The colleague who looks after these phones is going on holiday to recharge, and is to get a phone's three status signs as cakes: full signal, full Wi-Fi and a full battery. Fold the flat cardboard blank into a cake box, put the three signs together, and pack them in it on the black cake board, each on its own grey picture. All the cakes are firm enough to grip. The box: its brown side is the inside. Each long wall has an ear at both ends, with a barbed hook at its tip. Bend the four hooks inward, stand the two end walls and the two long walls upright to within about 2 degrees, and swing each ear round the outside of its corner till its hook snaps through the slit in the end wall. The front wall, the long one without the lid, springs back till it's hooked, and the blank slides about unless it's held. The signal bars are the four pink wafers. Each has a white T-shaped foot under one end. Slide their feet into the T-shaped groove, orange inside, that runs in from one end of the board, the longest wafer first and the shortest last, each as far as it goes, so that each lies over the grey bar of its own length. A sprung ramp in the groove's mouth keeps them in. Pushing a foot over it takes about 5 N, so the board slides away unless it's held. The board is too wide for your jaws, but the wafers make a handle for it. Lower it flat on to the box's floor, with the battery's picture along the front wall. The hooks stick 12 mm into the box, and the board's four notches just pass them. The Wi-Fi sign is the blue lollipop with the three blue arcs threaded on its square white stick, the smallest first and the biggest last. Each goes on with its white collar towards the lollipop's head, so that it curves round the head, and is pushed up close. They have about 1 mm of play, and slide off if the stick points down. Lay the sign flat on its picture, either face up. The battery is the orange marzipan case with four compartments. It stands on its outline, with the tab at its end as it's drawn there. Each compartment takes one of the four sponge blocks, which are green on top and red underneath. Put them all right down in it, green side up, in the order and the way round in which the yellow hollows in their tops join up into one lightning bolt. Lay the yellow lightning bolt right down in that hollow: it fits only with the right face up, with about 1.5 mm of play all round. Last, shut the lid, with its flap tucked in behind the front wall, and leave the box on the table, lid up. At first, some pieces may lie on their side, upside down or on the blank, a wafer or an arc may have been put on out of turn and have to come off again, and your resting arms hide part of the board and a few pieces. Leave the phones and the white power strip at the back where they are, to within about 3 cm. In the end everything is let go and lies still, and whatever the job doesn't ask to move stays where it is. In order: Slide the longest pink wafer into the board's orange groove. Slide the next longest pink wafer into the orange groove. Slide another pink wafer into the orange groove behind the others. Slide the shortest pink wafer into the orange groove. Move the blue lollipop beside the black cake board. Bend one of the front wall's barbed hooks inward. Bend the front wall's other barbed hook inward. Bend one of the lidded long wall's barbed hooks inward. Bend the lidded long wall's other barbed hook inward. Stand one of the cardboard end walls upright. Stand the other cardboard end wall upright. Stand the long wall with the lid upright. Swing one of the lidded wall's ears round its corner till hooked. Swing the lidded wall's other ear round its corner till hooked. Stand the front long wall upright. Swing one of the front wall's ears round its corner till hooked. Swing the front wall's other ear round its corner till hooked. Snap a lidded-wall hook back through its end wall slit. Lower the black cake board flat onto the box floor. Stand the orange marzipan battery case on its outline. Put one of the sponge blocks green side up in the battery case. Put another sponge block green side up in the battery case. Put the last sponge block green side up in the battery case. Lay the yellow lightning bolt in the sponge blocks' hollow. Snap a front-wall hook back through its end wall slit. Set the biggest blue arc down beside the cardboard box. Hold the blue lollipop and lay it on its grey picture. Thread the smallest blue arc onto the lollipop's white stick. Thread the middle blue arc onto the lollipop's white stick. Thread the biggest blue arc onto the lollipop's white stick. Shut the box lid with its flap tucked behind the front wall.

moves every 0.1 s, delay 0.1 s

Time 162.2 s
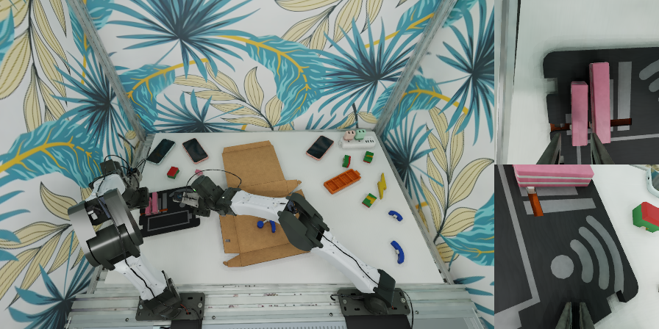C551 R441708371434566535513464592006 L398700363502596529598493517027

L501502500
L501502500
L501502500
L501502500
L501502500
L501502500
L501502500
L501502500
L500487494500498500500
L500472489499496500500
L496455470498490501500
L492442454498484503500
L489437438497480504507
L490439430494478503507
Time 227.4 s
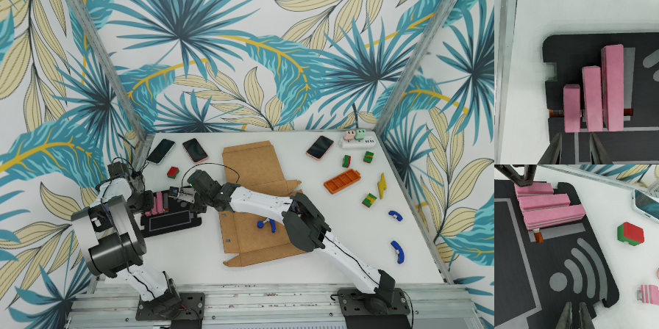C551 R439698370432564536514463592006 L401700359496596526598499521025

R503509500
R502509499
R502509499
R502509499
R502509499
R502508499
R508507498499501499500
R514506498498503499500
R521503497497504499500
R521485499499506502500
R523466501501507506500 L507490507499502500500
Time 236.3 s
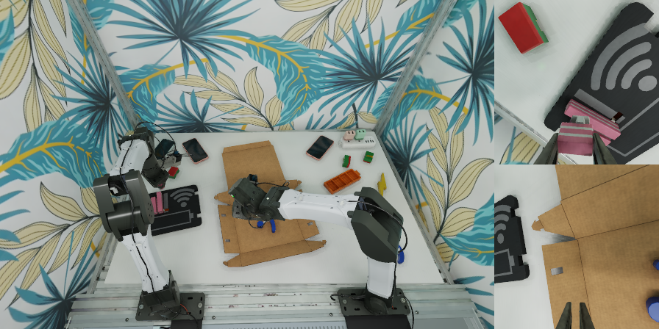C551 R486692354461582543591542502006 L409691379495599509570510429030

R445510516501511509500 L450504448493544499490
R450511514501510508500 L451503447492543499490
R456512512501509506500 L467516461493535498490
R459513511501508505500 L483529474494527497490
R464514510501508503500 L499544488496519497490
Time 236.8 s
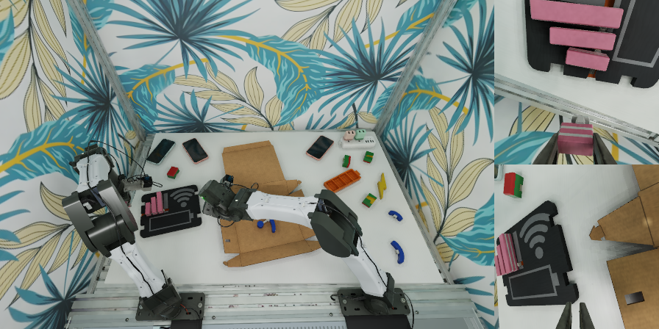C551 R464694358455577546584553494006 L387690361496600504539505408030

R469516509500507502500 L505552498498513497490
R475517507500507500500 L504542503499507498490
R478518507500506500500 L503529506500504498490
R486526506500505498500 L503520506500503498490
R493536504500505497500 L505517503498502497490
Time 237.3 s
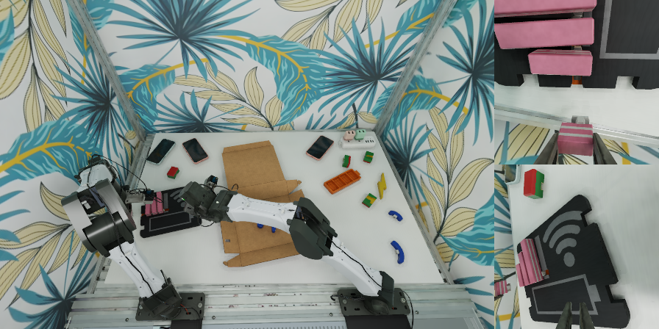C551 R446696361450572549578562489006 L386700357496600503525504403030

R501533503500504496500 L507517501497502496490
R504525503500503496500 L508517499497501496490
R503513504501502498500 L507515499497501496490
R503508505502502498500 L505510499498501497490
R503508505502502498500 L504504501
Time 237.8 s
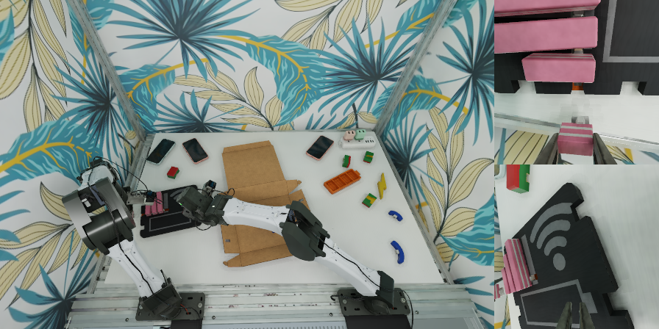C551 R444702361452573548579560486006 L386704357498600501524502403030

R502508504502502498500 L502501501
R502508504
R502507503
R501504502
hold
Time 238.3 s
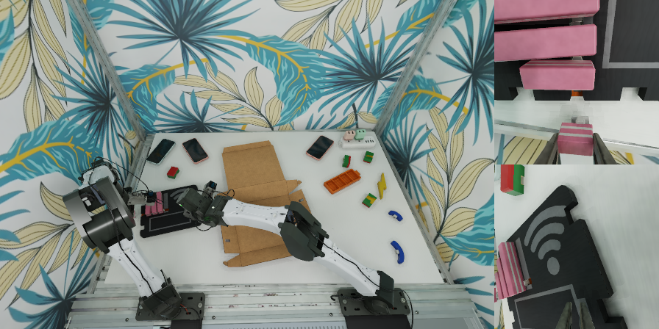C551 R445704361454574550580559486006 L387705357499600501523501403030

hold
hold
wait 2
R501507500 L501502501504499498490
R501514500 L502505502508499496490
R502518499499499499500 L504506503509499495490
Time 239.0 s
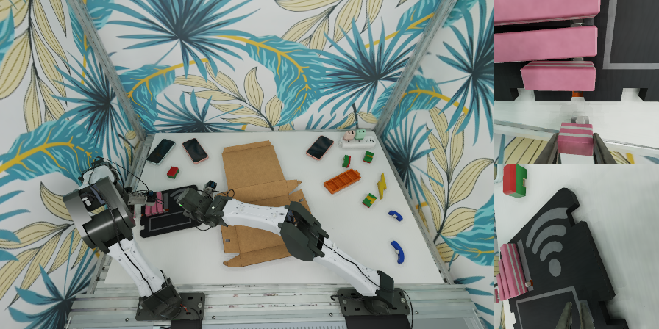C551 R445704362454573551579560486006 L387705358500600502523502403030

R505522497498499497500 L503504503509499495490
R507521496497499496500 L501498506509498498490
R507519496497499495500 L502496506507499500490
R506515496497499496500 L502496505506499501490
R505513497498499497500 L502495505505499500490
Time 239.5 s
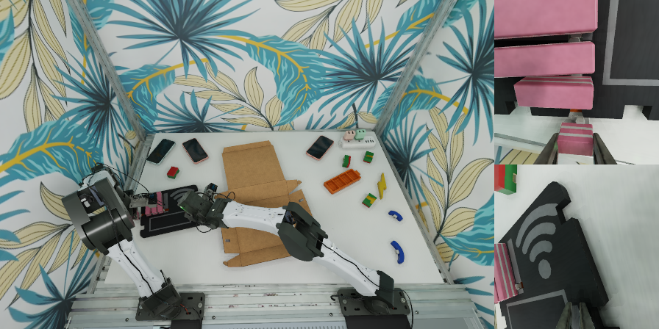C551 R445708362455573551580559486006 L389708358505600507524505403030

R505511497498499497500 L501495504504499500490
R505511497498499497500 L501495504504499500490
R505511497498499497500 L501496503503499501490
R505511497498499497500 L500496502503499501490
R505511497498499497500 L500496501
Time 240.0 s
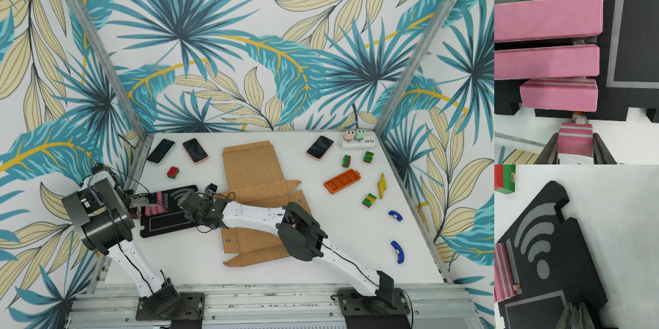C551 R445708362455573551580559486006 L389708358506599509524507403030

R505510497498499497500 L500496501
R505510497498499497500 L500496501
R505510497498499497500 L499496501
R505510497498499497500 L499497501
R506510497497499497500
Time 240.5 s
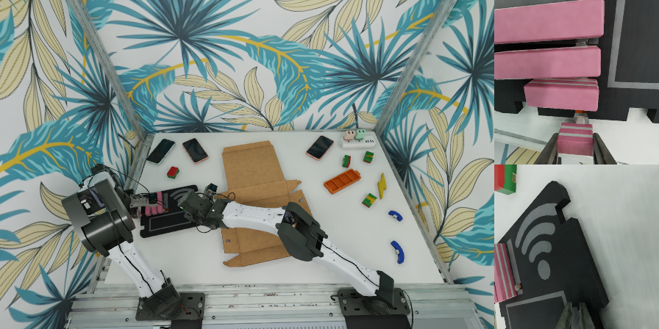C551 R445708362454573551579559486006 L390707359505599511524510403030

R506510497497499496500
R505510496497499496500
R505510496497499496500 L500499500
R505510496497499496500 L501499500
R506510496497499496500
R505510496497499497500 L502499500499499500490
R504509496498499497500
R504508496498499497500 L502501500
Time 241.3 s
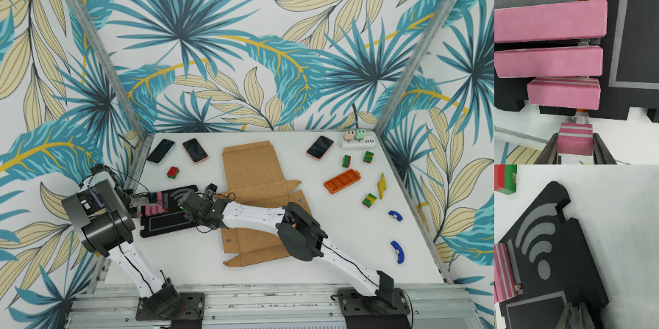C551 R445708362454573551579559486006 L390707359505599511525510404030

R504508496498499497500 L503501500
R504508497498499497500 L504501499
R504508497498500497500 L505501500
R504508497499500497500 L507501500
R505508498499500497500 L510502500500501499490
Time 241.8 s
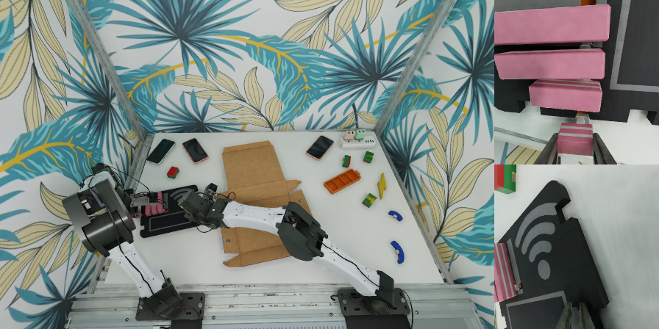C551 R445708362454573550579559486006 L390707359505599511526510404030

R504508498499500497500 L512502500
R504507498 L512502500
R504507498 L511502500499502497490
R504507498 L511502500499502497490
R504507498 L511502500499502497490
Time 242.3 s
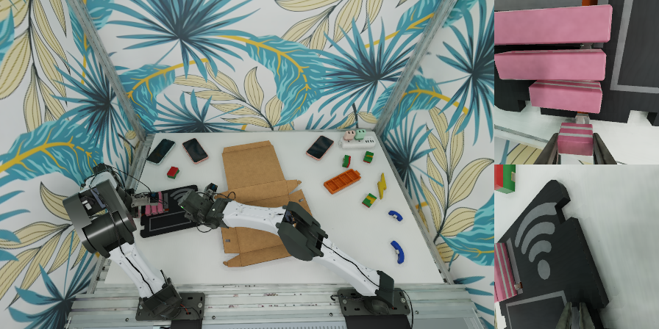C551 R445708362454573550579559486006 L390707359503599512527511404030

R503507498 L511502500499502497490
R503507498 L511502500499502496490
R503507498 L510502500499501496490
R503507498 L509502499499501496490
R502507498 L509502499499501496490
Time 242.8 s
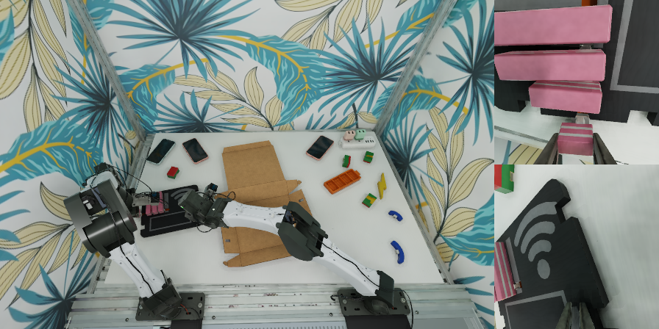C551 R445708362455574550580559486006 L391707360502599511526511404030

R502507498 L508502499499501496490
R502507498 L508502499499501496490
R502507498 L508502499499501496490
R502507498 L508502499499501496490
R502507498 L508502498499501496490
R502507498 L508502499499501496490
R502507498 L508502499499501496490
R502507498 L508502499499501496490
R502507498 L508502499499501496490
R502507498 L503502497499501497490
R502507498 L497501496
R502507498 L493501496499501498490
R502507498 L489500496499502499490
R502507498 L485499495
R502507498 L481499495498501501490
R502507498 L481500495
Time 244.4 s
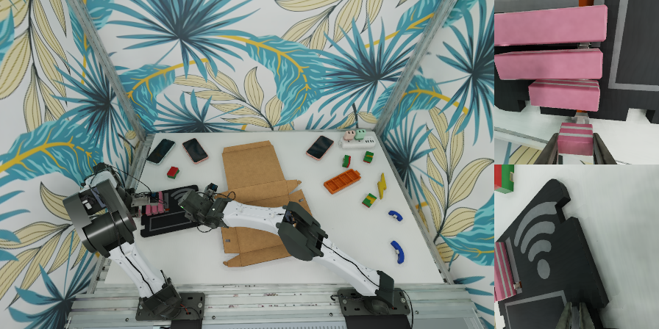C551 R445708362455574550580559486006 L391706359504599511524510404030

R502507498 L482501496498500503490
R502507498 L482499496499500504490
R502507498 L481497496499499504490
R502507498 L483498496499499504490
R502507498 L484500496499498504490
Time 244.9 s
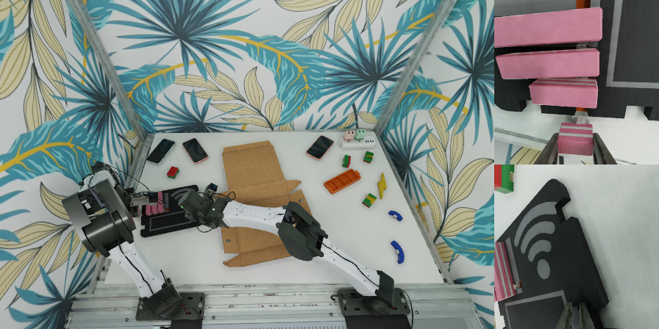C551 R445708362455574550580559486006 L391706359507599511523509403030

R502507498 L483504496498498507490
R502507498 L481506498499498509490
R502507498 L480506497499498509490
R502507498 L480506497499498509490
R502507498 L479506497499498509490
R502507498 L479506497499498509490
R502507498 L479506497499498509490
R502507498 L480506497498498509490
R502507498 L480506497498498509490
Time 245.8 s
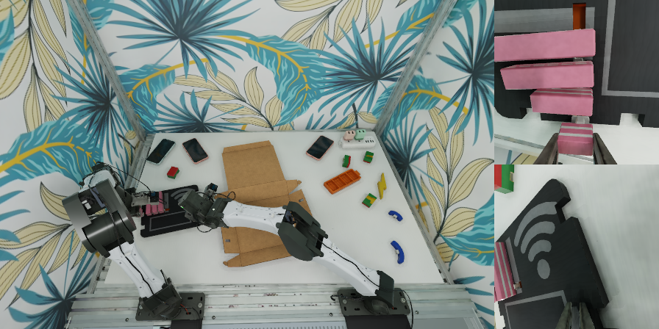C551 R445708362455574550580559486006 L393705359510599512523509403030

R502507498 L480506497498498509490
R502507498 L480506497498498509490
R502507498 L480506497498498509490
R502507498 L480506497498498508490
R502507498 L480506497498498508490
R502507498 L480506497498498508490
R502507498 L500500500500500500490
R502507498
R502507498
R502507498
R502507498
R502507498
R502507498
R502507498
R502507498
R502507498
R502507498
R502507498
R502507498
R502507498
R502507498 L497496500499499503490
R502507498 L494491500498498505490
R502507498 L491491499498498506490
R502507498 L488491498498498506490
R502507498 L483491498498498506490
R502507498 L480492497498498506490
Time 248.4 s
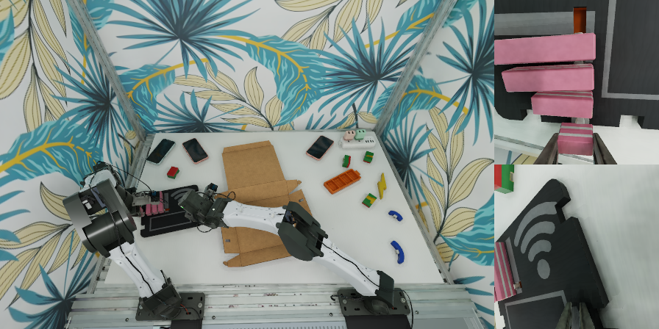C551 R445708362455574550580559486006 L394705359510599511523509403030

R502507498 L477492498499498506490
R502507498 L475493500500499507490
R502507498 L475494500500499507490
R502507498 L478495501500500507490
R502507498 L481496501499500506490
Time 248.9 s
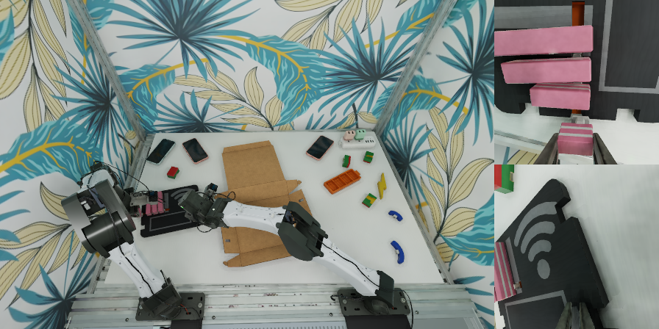C551 R445708362455574550580559486006 L392704358510599511524508403030

R502507498 L482496501499500506490
R502507498 L482496501499500506490
R502507498 L482497501499500506490
R502507498 L483497500499500506490
R502507498 L488499499499500505490
